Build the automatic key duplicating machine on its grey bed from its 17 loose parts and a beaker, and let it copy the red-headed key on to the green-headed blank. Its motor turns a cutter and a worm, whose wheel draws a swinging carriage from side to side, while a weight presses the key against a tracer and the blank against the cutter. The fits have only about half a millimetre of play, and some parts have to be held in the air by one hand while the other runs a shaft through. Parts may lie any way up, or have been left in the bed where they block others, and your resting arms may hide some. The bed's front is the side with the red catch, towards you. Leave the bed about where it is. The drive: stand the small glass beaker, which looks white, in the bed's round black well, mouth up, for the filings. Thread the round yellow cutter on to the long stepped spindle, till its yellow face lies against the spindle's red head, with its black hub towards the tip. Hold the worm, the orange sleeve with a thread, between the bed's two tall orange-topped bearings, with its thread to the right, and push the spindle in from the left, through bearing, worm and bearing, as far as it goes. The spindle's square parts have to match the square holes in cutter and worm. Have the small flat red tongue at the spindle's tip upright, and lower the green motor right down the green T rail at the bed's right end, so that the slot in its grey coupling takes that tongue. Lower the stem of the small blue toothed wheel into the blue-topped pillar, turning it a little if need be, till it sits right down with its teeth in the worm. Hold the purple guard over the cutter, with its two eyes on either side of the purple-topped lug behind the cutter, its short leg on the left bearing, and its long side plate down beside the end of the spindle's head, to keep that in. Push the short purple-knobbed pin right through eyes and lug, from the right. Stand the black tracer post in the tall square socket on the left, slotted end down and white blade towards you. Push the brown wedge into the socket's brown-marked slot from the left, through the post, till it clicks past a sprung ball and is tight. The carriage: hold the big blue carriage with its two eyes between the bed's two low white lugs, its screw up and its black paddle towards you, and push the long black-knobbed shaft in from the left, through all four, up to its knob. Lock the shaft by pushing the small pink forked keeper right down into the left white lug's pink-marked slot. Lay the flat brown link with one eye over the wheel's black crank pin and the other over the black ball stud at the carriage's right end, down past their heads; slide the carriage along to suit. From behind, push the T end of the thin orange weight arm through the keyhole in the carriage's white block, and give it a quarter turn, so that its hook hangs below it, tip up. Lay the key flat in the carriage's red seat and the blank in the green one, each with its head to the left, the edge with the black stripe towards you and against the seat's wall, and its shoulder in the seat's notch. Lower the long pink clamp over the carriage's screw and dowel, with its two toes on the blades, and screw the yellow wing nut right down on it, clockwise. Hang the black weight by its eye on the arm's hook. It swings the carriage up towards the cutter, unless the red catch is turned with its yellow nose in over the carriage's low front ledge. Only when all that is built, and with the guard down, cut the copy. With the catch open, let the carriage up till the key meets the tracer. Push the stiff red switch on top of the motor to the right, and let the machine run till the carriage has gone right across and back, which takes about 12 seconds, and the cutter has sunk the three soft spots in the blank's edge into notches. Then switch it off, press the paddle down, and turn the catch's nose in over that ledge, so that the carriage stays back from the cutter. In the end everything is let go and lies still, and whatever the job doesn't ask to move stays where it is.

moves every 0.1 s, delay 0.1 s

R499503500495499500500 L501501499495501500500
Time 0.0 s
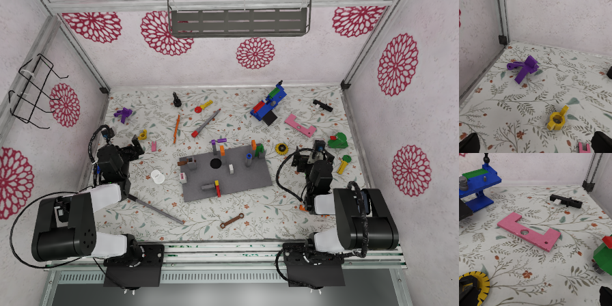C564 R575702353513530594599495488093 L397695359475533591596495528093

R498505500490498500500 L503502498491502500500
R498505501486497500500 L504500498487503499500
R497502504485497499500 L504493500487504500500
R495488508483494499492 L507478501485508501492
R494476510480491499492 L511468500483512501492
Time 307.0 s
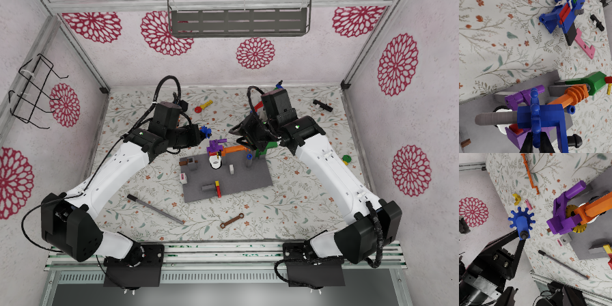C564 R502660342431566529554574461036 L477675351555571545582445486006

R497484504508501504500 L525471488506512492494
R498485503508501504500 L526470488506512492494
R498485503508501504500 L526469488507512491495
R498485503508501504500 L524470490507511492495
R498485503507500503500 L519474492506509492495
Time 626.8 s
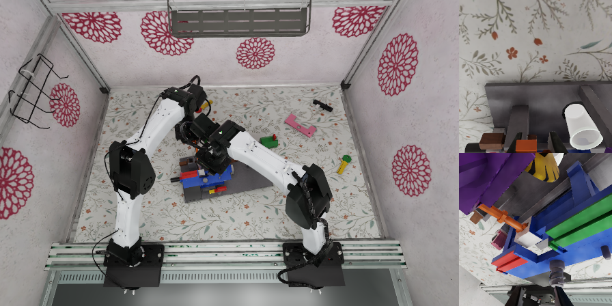C564 R477689325465594496580528446023 L464700357502600497598499519022

L500502505
L500502505
L500502505
L500502505
L501502504
L501502504
L502502503
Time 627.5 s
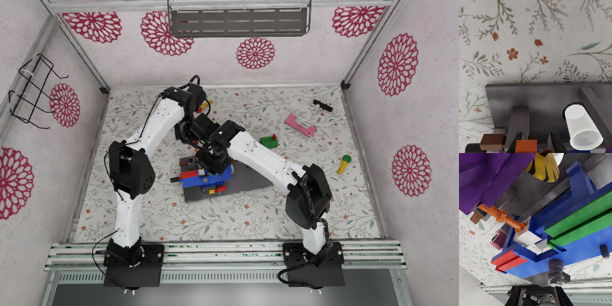C564 R477689325465594496580528446023 L463700357502600497598499520022

L501501503
L501501503
L501500502
hold
hold
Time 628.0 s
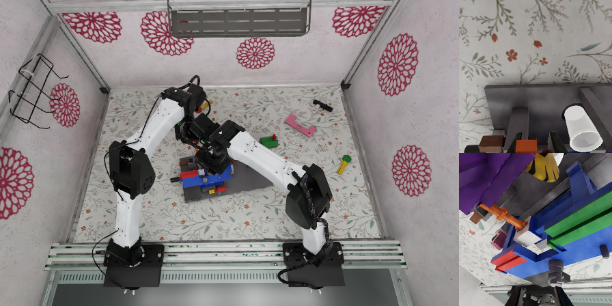C564 R477689325465594496580528446023 L464701358502600497598499520022

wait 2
L499501499498500500490
L499501497495500499490
L499501500495500499490
L500499503496500498490
L500497502497500498490
L501495499498500498490
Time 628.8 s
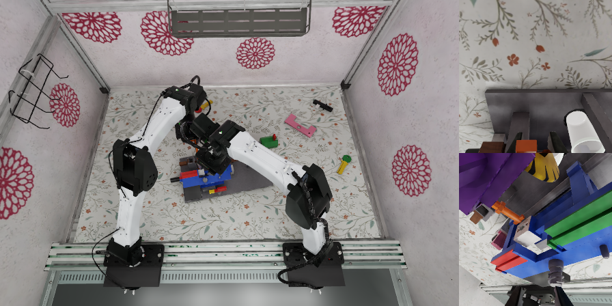C564 R477689325465594496580528446023 L463703359501600495598500520022

L501495497498501498490
L502495497
L502495497
L502495498
L502496498
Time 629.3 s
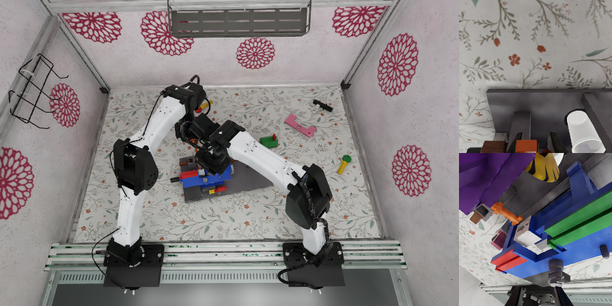C564 R477689325465594496580528446023 L463702359501600494598500520022

L501497499
L501498499
hold
hold
hold
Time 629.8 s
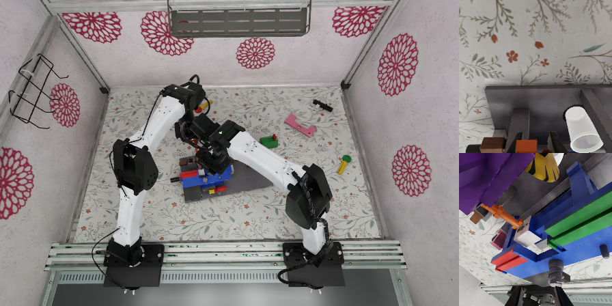C564 R477689325465594496580528446023 L463702359502600493598499520022

hold
L502499499
L504499497
L504499498
L504499498
L503499498
L502499498
L502499498
L501499499
L501499499
L501499499
L501498499
L501497499
L502497500
L501497500
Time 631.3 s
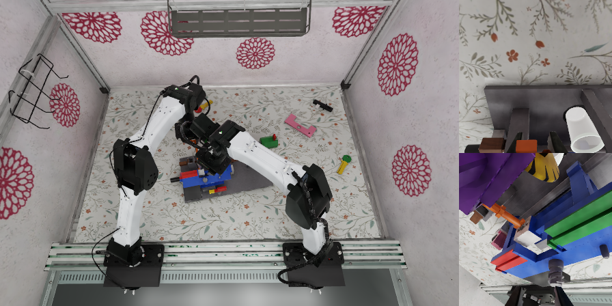C564 R477689325465594496580528446023 L463702358502600492598499520021

L501497500
L500497500
L500497500
L500496500
L500495499
L500497499
L500498499
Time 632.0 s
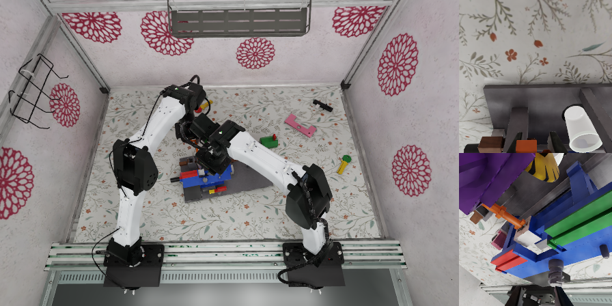C564 R477689325465594496580528446023 L464701358503600493598499520021

hold
hold
hold
L498501500
L496502501
L497502501
L497502501
L497502501
L497502501
L497502501
L497501501
L497501501
L498501500
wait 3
L501502498
L503502497
L503502497
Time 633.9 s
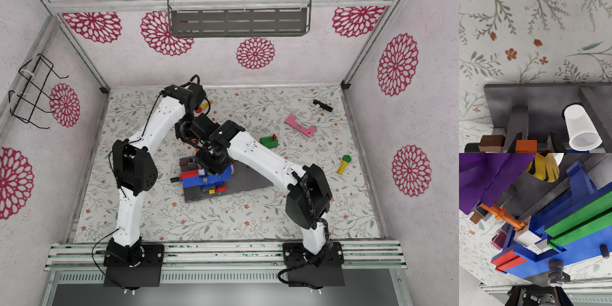C564 R477689325465594496580528446023 L464701358502600493598499520021

L503500498
L502499497
L502499495500500499490
L502499495
L502500496
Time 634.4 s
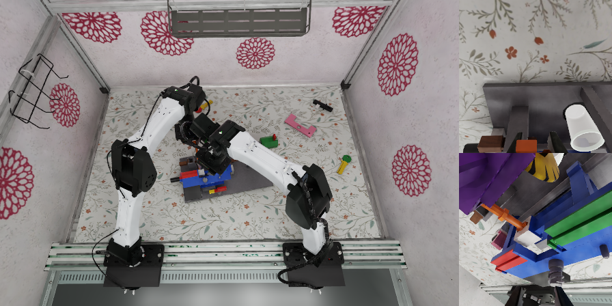C564 R477689325465594496580528446023 L464702357503600493598498520021

L501499497
L501499498
L501499498
L501498498
L501498499
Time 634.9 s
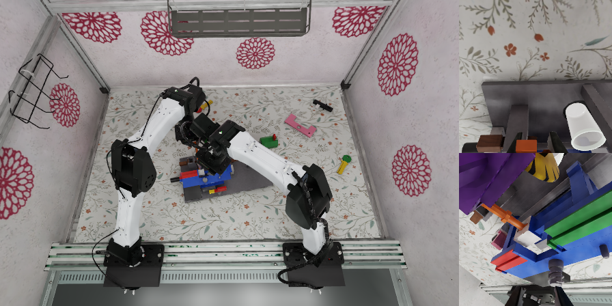C564 R477689325465594496580528446023 L464702356504600492598498520021

L501498499
L501498500
L501498500
L500498500
L500498500
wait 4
L501500497
L502501494501500500490
L503502491
L503503490
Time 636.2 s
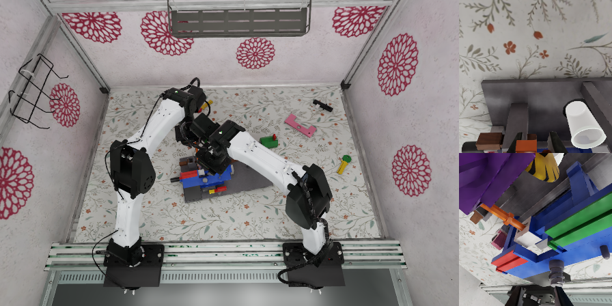C564 R477689325465594496580528446023 L464702355503600493598498520021

L502503493
L502503493
L501503492
L501503491
L501503493
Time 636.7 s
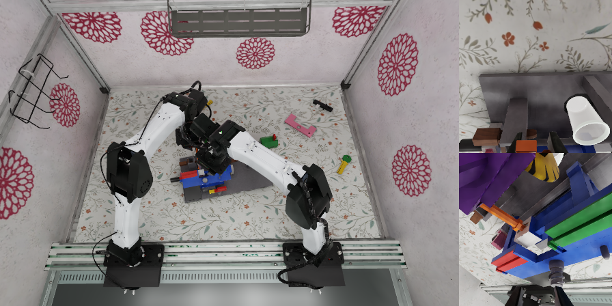C564 R477689325465594496580528446023 L465702352503600494598498519021

L500502496
L500502497
L500502497
L500502497
L500503497
L500502497
L500502497
L500501498
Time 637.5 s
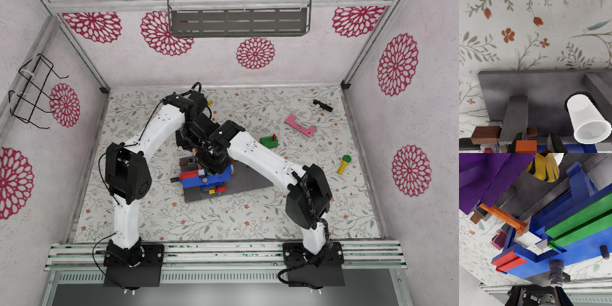C564 R477689325465594496580528446023 L465703351503600494598498520021

L500501498
L500502498
L500501498
L500501498
L500501498
L500501498
L500501498
L500501498
L500501498
L504501502501502493490
L507500506504504486490
L508500506504504486490
L509499506504506484490
L509499506505507482490
L509498506505507479490
